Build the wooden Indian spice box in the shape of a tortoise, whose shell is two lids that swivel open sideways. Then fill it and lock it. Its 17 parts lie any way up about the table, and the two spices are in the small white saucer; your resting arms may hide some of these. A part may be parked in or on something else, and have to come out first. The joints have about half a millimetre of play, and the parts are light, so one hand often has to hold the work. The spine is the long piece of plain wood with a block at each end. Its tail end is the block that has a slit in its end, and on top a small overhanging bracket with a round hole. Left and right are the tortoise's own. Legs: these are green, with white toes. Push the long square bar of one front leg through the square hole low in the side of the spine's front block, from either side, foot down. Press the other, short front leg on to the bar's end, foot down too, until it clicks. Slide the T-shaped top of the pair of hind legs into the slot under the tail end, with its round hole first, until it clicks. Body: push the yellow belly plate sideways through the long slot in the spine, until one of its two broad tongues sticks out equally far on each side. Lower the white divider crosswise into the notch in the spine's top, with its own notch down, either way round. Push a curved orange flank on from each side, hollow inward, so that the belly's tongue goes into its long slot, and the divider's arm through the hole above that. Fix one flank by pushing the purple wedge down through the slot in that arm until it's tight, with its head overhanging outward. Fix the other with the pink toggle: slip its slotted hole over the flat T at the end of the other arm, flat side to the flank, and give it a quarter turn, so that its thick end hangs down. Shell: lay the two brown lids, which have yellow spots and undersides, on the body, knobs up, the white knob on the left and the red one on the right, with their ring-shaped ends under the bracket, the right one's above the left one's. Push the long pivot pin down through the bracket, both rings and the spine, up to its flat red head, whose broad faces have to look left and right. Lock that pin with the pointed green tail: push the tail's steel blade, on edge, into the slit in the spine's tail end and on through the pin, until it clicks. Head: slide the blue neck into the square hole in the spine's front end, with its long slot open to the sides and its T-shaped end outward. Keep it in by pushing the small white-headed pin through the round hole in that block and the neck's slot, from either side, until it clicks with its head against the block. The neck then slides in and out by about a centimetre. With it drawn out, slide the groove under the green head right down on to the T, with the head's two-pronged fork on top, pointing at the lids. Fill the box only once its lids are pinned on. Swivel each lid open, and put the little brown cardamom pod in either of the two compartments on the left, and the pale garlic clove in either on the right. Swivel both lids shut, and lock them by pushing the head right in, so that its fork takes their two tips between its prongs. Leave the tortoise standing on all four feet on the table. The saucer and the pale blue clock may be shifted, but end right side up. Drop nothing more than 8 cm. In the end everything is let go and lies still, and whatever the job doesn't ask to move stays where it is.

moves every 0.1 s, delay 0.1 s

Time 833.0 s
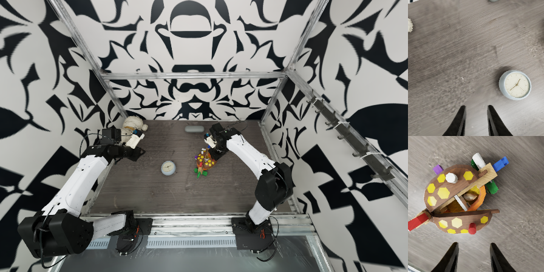C551 R518667347486597517578500563037 L415654348523582553591500459024

R497505499502492503500
R497501500502495503500
R496499500501497503500
R497499499501498503500
R497499499501498503500
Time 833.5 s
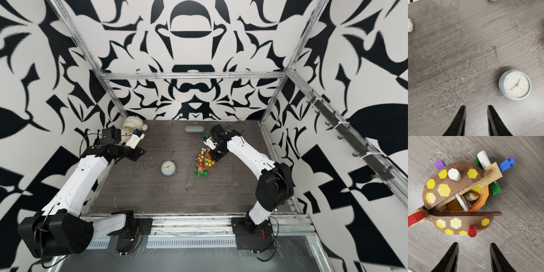C551 R518668347485597517574499567037 L415654348523582553591500459024

R497499499501498503500
R498500499500499503500
hold
hold
hold
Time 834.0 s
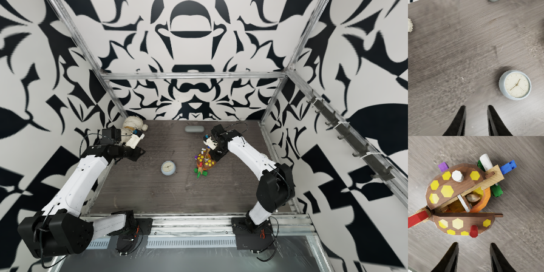C551 R517668347482597518574501568037 L415654348523582553591500459024

hold
hold
hold
R499503498501501500500
R498506498502501501500
R497509499
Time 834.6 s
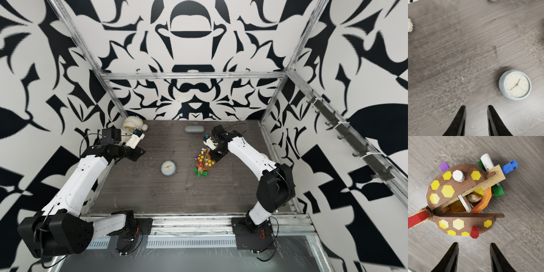C551 R517669346482597518573502568037 L415654348523582553591500459024

R497510502502502501500
R496510505502502501500
R496511506502502501500
R495511506
R495513506
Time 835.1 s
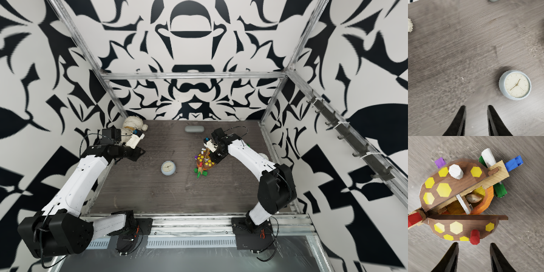C551 R517673347481596520574501568037 L415654348523582553591500459024

R495511505
R496508504
R497507502
R497507501
R498508500498502499500
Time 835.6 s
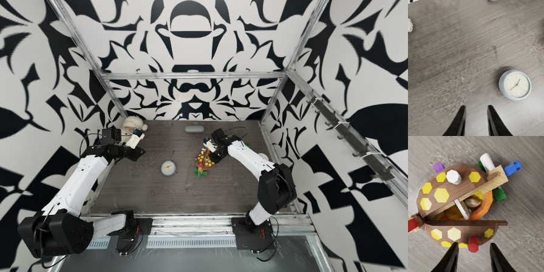C551 R517674348480595522574500568037 L415654348523582553591500459024

R498508500498502498500
R498508500498502498500
R499507500
R501503501499501499462
R502500502500500499462
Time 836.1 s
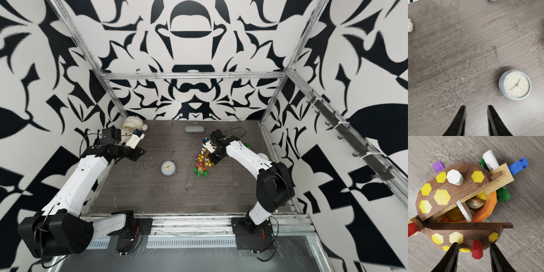C551 R516676347481596520575502567015 L415654348523582553591500459024

R501499502501500500485
R501499501500500500489
R501499501500500500489
R500499501500500500489
R500498501
R500497501
R500497503500497500490
R499497506501494500490
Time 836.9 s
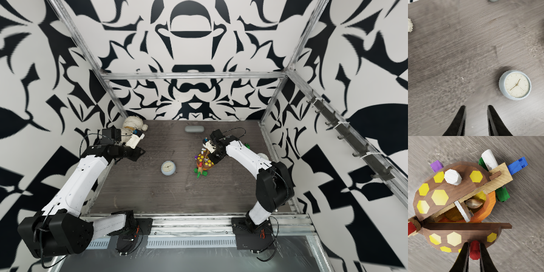C551 R516676348481596520575501566011 L415654348523582553591500459024

R497497508501489500490
R495497510501485500490
R493497511501483500490
R492497511501482501490
R492497511501481501490
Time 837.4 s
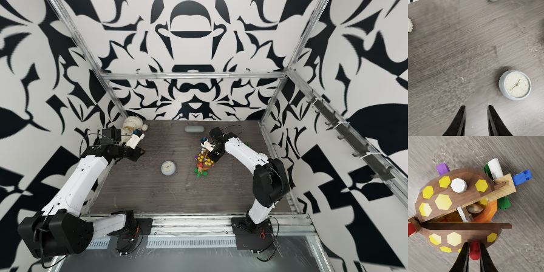C551 R514676350480597516564501577011 L415654348523582553591500459024

R491497511501481501490
R490497510502481501490
R490497509502481502490
R493497507502486502490
R493497506501487502490
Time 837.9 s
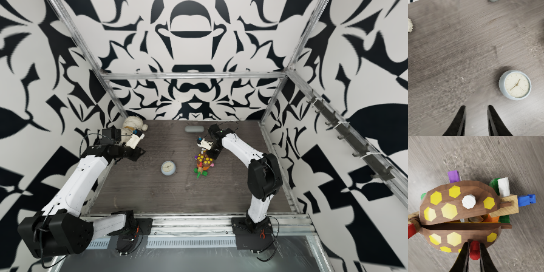C551 R511676353477597512548500588011 L415654348523582553591500459024

R492497505501487502490
R491498504500487502490
R491498504500487502490
R491499503500488502490
R493499502500491502490
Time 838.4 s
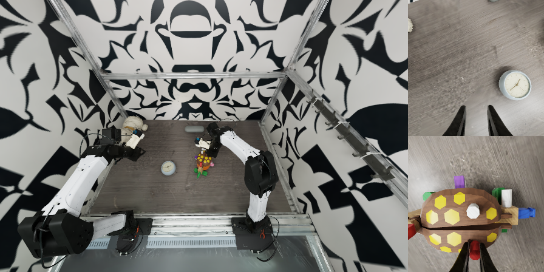C551 R509676355476597509536500593011 L415654348523582553591500459024

R494499500501494502490
R496499500500496502490
R496499500500497502490
R497499500500497502490
R496499499500497502490
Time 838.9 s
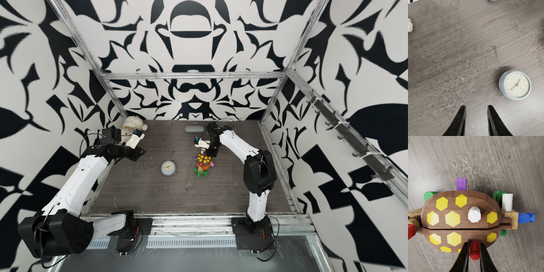C551 R508676356475596508532500595011 L415654348523582553591500459024

R496499499
R497499499
R498499500
hold
hold
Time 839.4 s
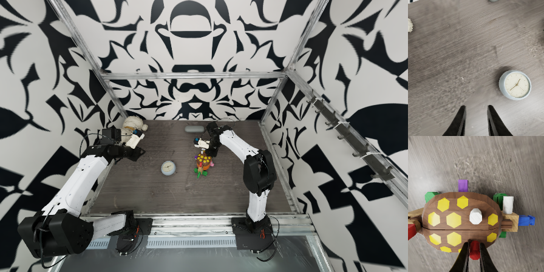C551 R508676356474596508529500596011 L415654348523582553591500459024

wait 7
R500500499500502501490
R501500498500503501490
R501500498500503500490
R502500498
R502500498
R502500498
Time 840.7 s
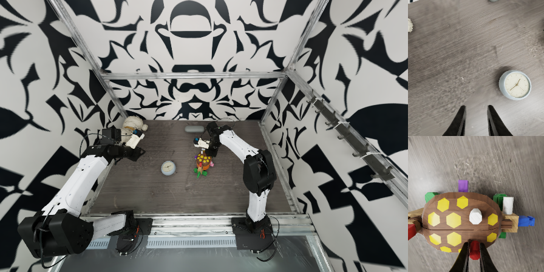C551 R508676356474596508530501595011 L415654348523582553591500459024

R502500498
R502500498
R502500498
R502500498
R502500498
R502500498
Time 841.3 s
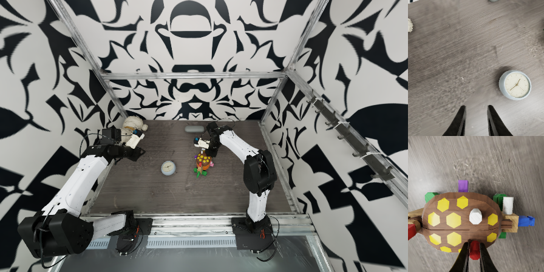C551 R508676356473596508531500595011 L415654348523582553591500459024

R502500498
R502500499
R502500499
R504501499499502499490
R505501498499503499490
R505501498
R504501499
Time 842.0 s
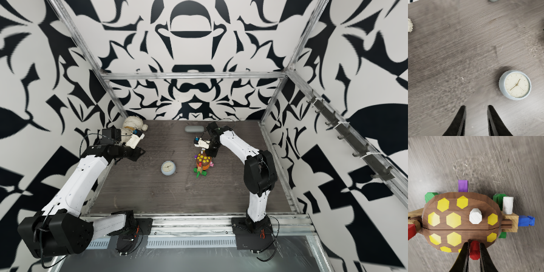C551 R508676356473596509533500594011 L415654348523582553591500459024

R504501499
R503501499
R504501499
R503501500
R503501500
R503501500
R503501500
R503501500
R503501500
R503501500
R503501500
R502501500
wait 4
R501500500500500500522
R501500500500500500522
R500500500500500500517
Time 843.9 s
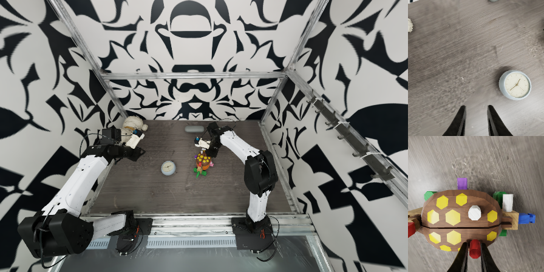C551 R510676355475597507536502593032 L415654348523582553591500459024

R494498503502498502500
R492497504503498502500
R493497504503498502500
R497484503503498502500
R502472501503498502500
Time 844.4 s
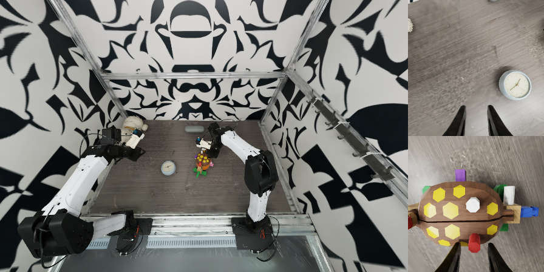C551 R511677355476597507536502593032 L415654348523582553591500459024

R503466500501504501540
R501464498500509500540
R500475497498515499522
R500487496496521498500
R500495497495524497500
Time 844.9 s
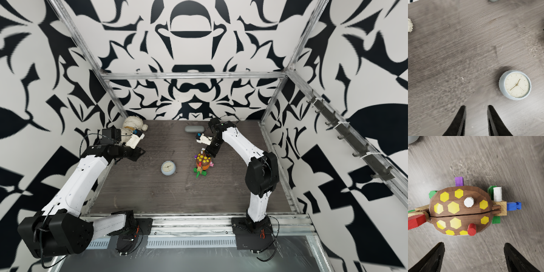C551 R511668356477597510546502589072 L415654348523582553591500459024

R498496499496525497500
R497496502497526497500
R497499503497527497500
R497502503497527497500
R497504504497527497500
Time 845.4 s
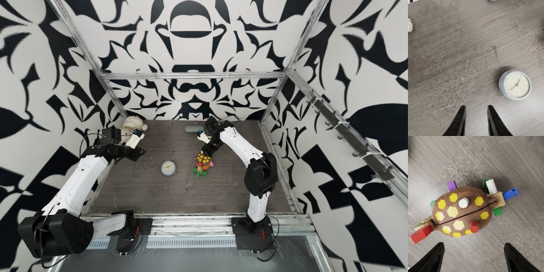C551 R510666355482598513570504571072 L415654348523582553591500459024

R497506504497527496500
R497507505498528496500
R497507505498528497500
R498507505499528497500
R498506506499528497500
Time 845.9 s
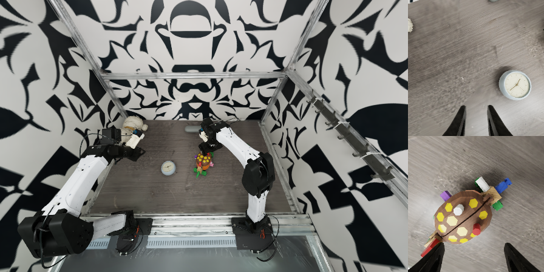C551 R508666355489598515589503545072 L415654348523582553591500459024

R497505506500528497500
R497505506500528497500
R497506505501528497500
R498506505502528497500
R498506505502528497500
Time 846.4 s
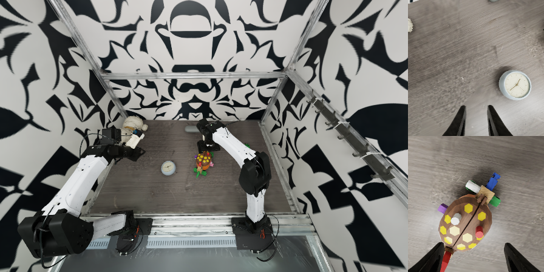C551 R506666356495598518599502515072 L415654348523582553591500459024

R497505506503528498500
R497504507503528498500
R498505506504527498500
R498505506504527498500
R499508505503523498500
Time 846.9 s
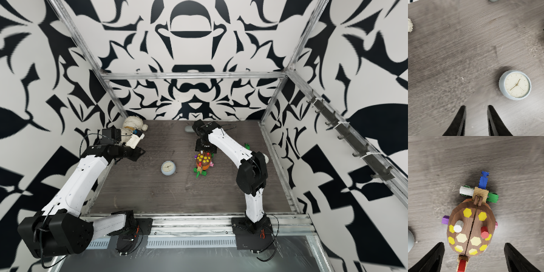C551 R504666356501598522599503483072 L415654348523582553591500459024

R500511506503518497500
R501513506503514497500
R501512505503510497500
R501512505502507497500
R501511504501504496500
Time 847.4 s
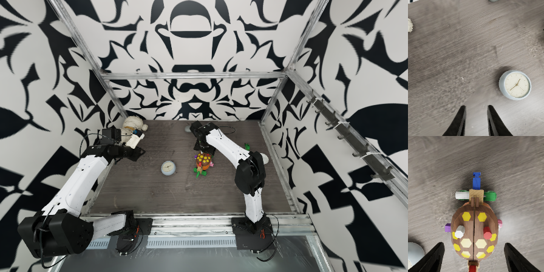C551 R504668357504597523594504468072 L415654348523582553591500459024

R501509504501502496500
R501509504501501496500
R501509504501501496500
R501508503500501497500
R501505502
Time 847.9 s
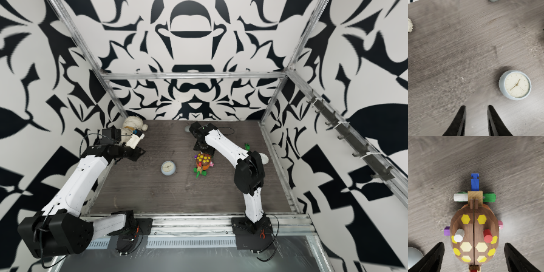C551 R504670357507597524594502466072 L415654348523582553591500459024

R501502501
hold
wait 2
R499503500
R499506500
R499508500
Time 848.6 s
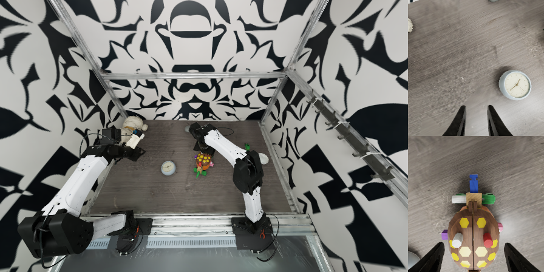C551 R504671358507597524594501465072 L415654348523582553591500459024

R499510499
R499510500500500499500
R499511500
R499510499
R500509499
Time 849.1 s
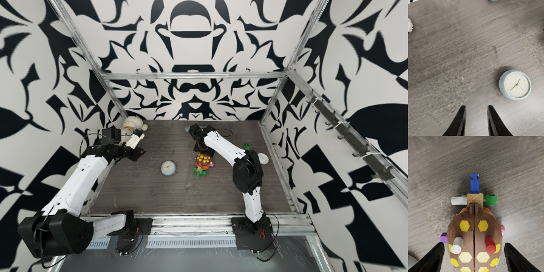C551 R504673358508597525594501465072 L415654348523582553591500459024

R500506499
R500504500499500499493
R500504499499500499493
R501504499499500499495
hold
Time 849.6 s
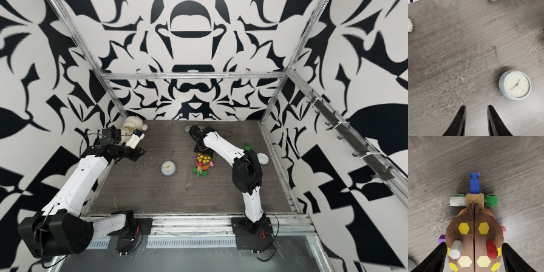C551 R503675358509597524594500465066 L415654348523582553591500459024

hold
hold
R501500499499500500493
R500500499499500500493
hold
hold
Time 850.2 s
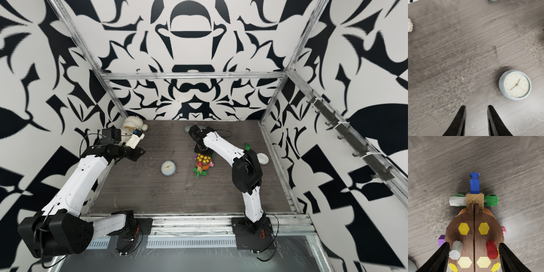C551 R503675358509597524594500465059 L415654348523582553591500459024

hold
hold
R500499500500500500494
R500499500500500500494
hold
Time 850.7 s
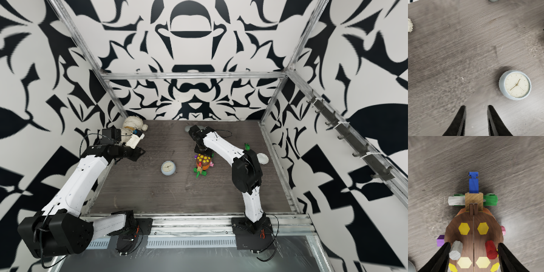C551 R504675358509597524594500465053 L415654348523582553591500459024

hold
hold
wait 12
R500500500500500500514
R500500500500500501514
R500500500500500501507
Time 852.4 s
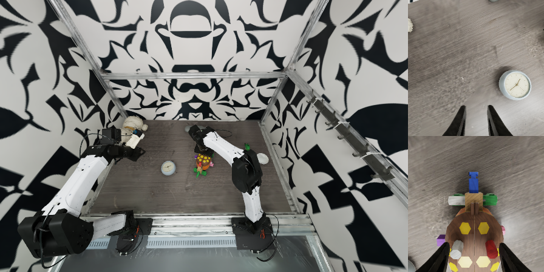C551 R504675358509597524594500465067 L415654348523582553591500459024

hold
hold
hold
R500485501 L504499504498497496517
R502471501 L508498507495495493517
R513474510501499501500 L510498511493492490509
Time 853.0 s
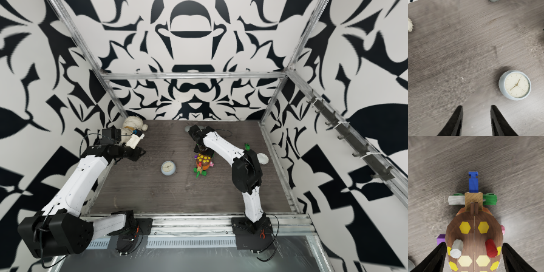C551 R503672358508597524594501465067 L415654348523582552592498461040

R525489517500497501500 L512497513492491488500
R537505519498496500500 L514497511492491487500
R540509521500494500500 L515498510491490486500
R536508521502492502500 L515498510491490486500
R532504522505490503500 L515499510490490486500
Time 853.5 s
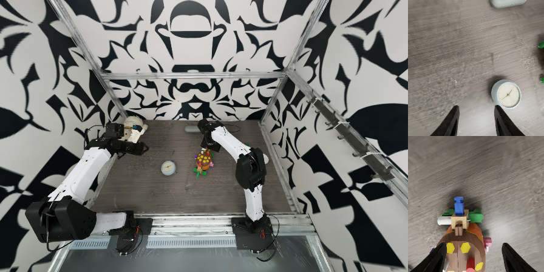C551 R515673365509597522593500464067 L417653353528583549595485472040

R519495517506491504500 L512499506492493490500
R520492518508491504500 L513499506492493490500
R523493518508491503500 L514499506491492489500
R531497518508491503500 L515500509490491488500
R524495516507492502500 L512501506492493490500
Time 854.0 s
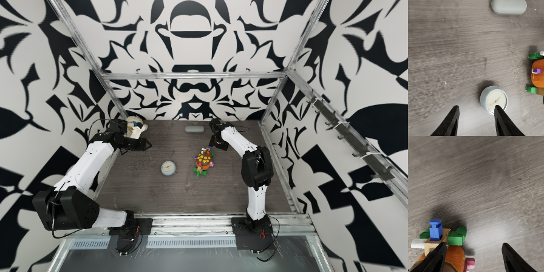C551 R529678372505597525595503470067 L421653358533583545594471485040

R525494515508492502500 L512502506491493490500
R526494515509491502500 L513501506491492490500
R532496514509490502500 L515501509490491489500
R525493513508492501500 L513501506491493491500
R526492514510492501485 L513502505491493491500
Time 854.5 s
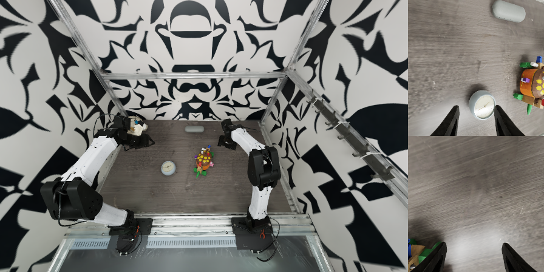C551 R543682376503596528596504474067 L424654361538583541592460497040

R527493512510491500485 L513502506490492490500
R533496511510491500492 L515503508489491489500
R526492511509493500500 L513503506490493492500
R528492510511492499500 L513503505490493492500
R528492509512491498500 L514503505489492491500
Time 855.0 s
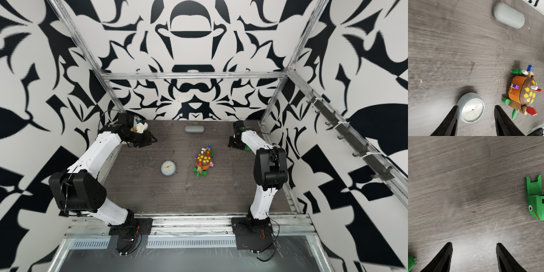C551 R556685378503594533597504478052 L427654364541583538587452509040

R535494507512490498500 L515504507488491490500
R526490509510492498500 L512505504490493492500
R529490508511492497500 L512505504489493492500
R529490506512491496500 L514504504488492491500
R535494502512491496500 L516505507487491490500
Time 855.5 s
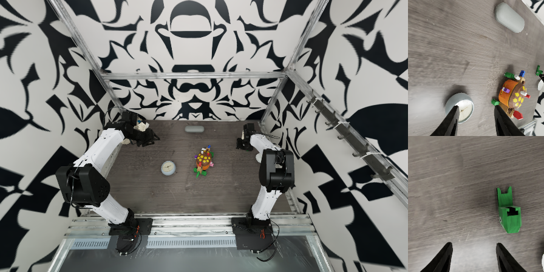C551 R568688377503592538599503484052 L430655368545582534581446523040

R539497504512492495500 L519508508484489489500
R539499508513491494500 L520510509481487488500
R522495510511491495500 L521511510480486487500
R508490511510492497500 L522511508479485487500
R499488512508494498500 L522512506478485487500
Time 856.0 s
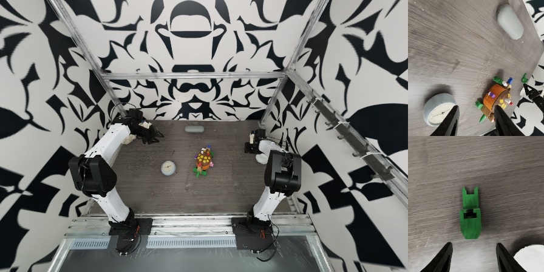C551 R583692376506590544599499487052 L436658373551581527569442544040

R496489509507495499500 L523512506477484488500
R496490506505496500500 L523513506477484488500
R496491505505496500500 L523515505476484488500
R497491504504497500500 L523516504475484489500
R498492503503498500500 L523516504475485489500
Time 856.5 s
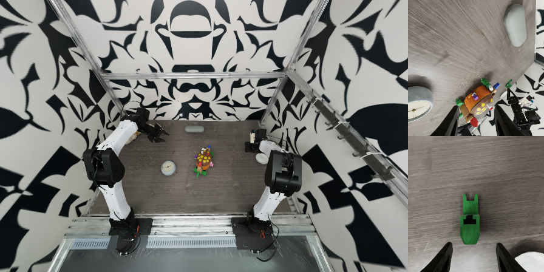C551 R582691377505588548600499491052 L443662378558579520551446568040

R499494503 L523516503474485490500
R499497501 L523517501474485490500
L522518500473484491500
L522519498473484492500
L522519498472485492500
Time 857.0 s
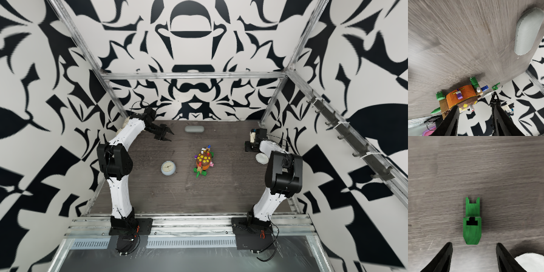C551 R582689378504587549600499492052 L450667383563577512531461586040

L522519497473486493500
L517515495478489494500
L515515493479490495500
L514513493480491496500
L514513495482492496500
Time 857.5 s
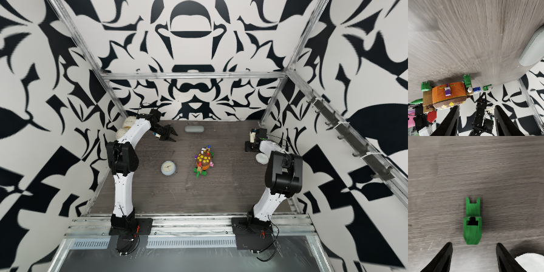C551 R582689378504587549600499492052 L455671384567574506518476596040

L513514493483493497500
L512514491483494497500
L511513493484494497500
L512513493484494497500
L511513492484495497500
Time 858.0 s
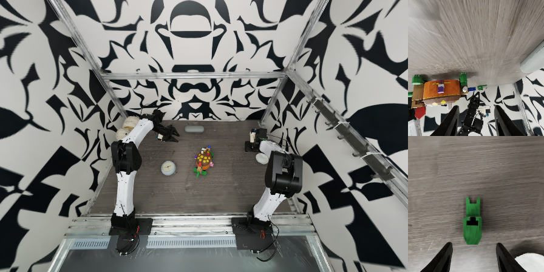C551 R582689378504587549600499492052 L458674385569572503508488599040

L509511491487497498500
L507509491489498499500
L506508491491499499500
L506507491492500499500
L505508491492500499500
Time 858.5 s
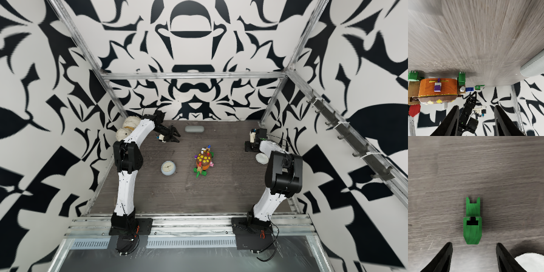C551 R582689378504587549600499492052 L459675385569572502505492600040

L505508491492500499500
L505507492493500499500
L503505494495500500500
L501501497
hold
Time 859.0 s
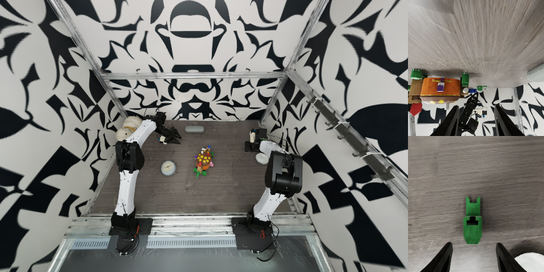C551 R582689378504587549600499492052 L460677383570571497505499600040

hold
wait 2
R499503504
R498507506
R498511508
R500516510
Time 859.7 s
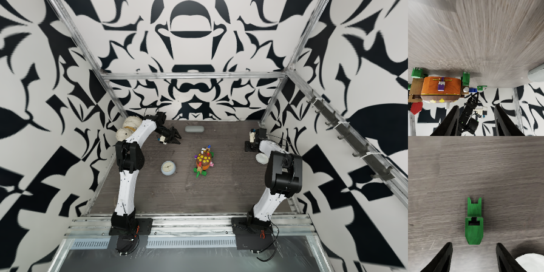C551 R581689378504587549600499493052 L460677383570571496505500600040

R502520511
R502523510
R502523508
R502521507
R502519508
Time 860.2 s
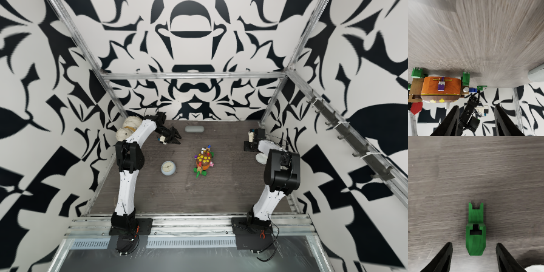C551 R581692381504587550600499493052 L460677383570571496505500600040

R502520508
R502519507
R501517505
R501515503
R501514503
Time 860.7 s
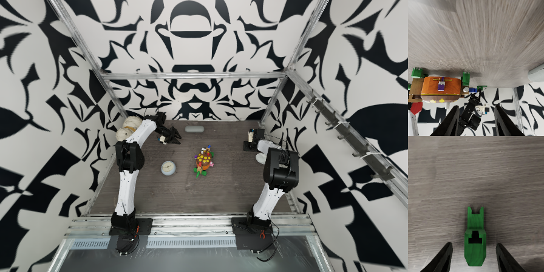C551 R581694382504586550600499493052 L460677383570571496505500600040

R501514502
R501514502
R501512501
R501508500
R501502501
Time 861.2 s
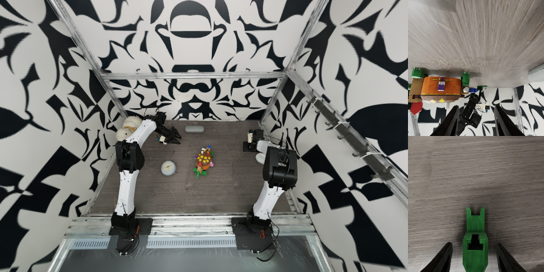C551 R581697383504587549600500493052 L460677383570571496505500600040

R501499501501500500460
R500500500501500500460
R500500500500500500467
R500501499500500500475
R500501498500500500475
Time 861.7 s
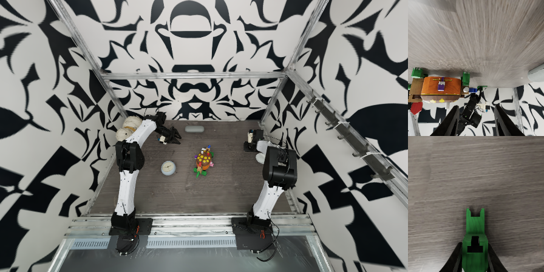C551 R582697383504587550600500492025 L460677383570571496505500600040

R500501498499500500475
R500501498
R500501498
R500501498
R500501498
R500501498
R500501498
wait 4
